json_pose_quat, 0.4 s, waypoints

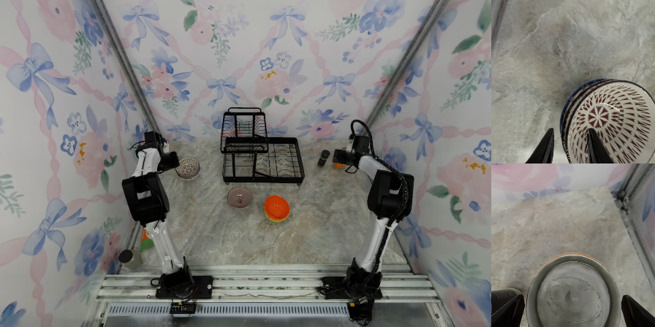R 569 -425 85, 68 -14 -72, -21 -98 0, 92. L 501 430 106, 46 -10 -88, 24 -94 23, 28. Camera -119 83 882, 63 0 -78, 0 -100 0
{"right": {"position": [0.569, -0.425, 0.085], "rotation": [0.039, 0.923, -0.097, 0.371], "gripper": 0.092}, "left": {"position": [0.501, 0.430, 0.106], "rotation": [0.086, 0.960, 0.144, 0.226], "gripper": 0.028}}

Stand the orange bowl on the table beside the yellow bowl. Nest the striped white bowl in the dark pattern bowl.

{"right": {"position": [0.479, -0.358, 0.140], "rotation": [0.018, 0.930, -0.026, 0.367], "gripper": 0.082}, "left": {"position": [0.422, 0.350, 0.128], "rotation": [0.085, 0.963, 0.133, 0.219], "gripper": 0.033}}
